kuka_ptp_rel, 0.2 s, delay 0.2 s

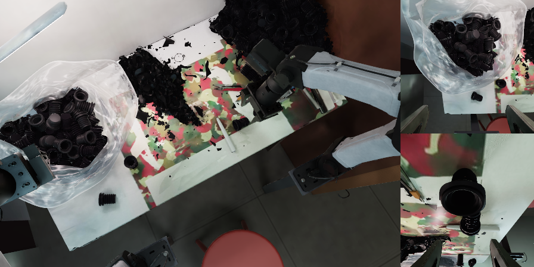R joints 19 86 55 -51 -19 110, 241 -167 71, 1 34 -94, -100 -1 -2, 58. L joints 13 77 99 -84 7 11, 273 356 305, 48 -1 -88, 0 -100 1, 92. Camera 51 91 798, 26 -13 -96, -45 -89 0

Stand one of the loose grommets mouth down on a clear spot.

R: PTP_REL {A1 -0.01, A2 -0.01, A3 -0.16, A4 0.08, A5 0.00, A6 -0.02}
R: GRIP(57.9)
